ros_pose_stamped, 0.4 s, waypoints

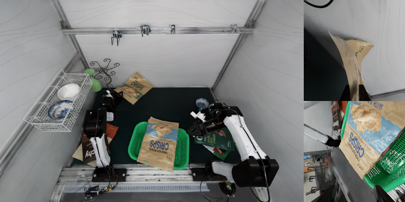R 163 -167 250, -7 82 -57, 21 -55 -81, 50. L 553 288 158, 96 -26 -5, -6 -41 91, 10. Camera -132 50 885, 64 -1 -77, -1 -100 0
right_pose: {position: {x: 0.1631, y: -0.1671, z: 0.2504}, orientation: {x: -0.880, y: -0.107, z: -0.018, w: 0.462}}
right_gripper: {position: 0.0500}
left_pose: {position: {x: 0.5525, y: 0.2883, z: 0.1580}, orientation: {x: 0.657, y: 0.308, z: 0.524, w: 0.446}}
left_gripper: {position: 0.0097}

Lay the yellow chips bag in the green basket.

right_pose: {position: {x: 0.1632, y: -0.1672, z: 0.2506}, orientation: {x: -0.880, y: -0.107, z: -0.018, w: 0.462}}
right_gripper: {position: 0.0513}
left_pose: {position: {x: 0.5165, y: 0.2707, z: 0.1486}, orientation: {x: 0.656, y: 0.297, z: 0.515, w: 0.466}}
left_gripper: {position: 0.0049}
